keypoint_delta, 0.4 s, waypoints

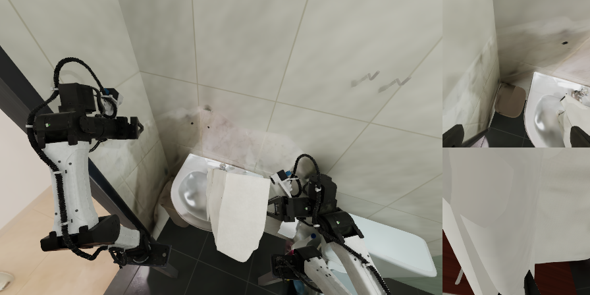R 131 547 216, -99 12 1, 11 86 50, 9. L -308 439 448, 12 69 71, 99 -9 -9, 94. Camera 850, 2 77 64, 100 -2 0

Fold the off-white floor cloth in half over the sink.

R498490499502518500501502492 L500501499500498501500498502
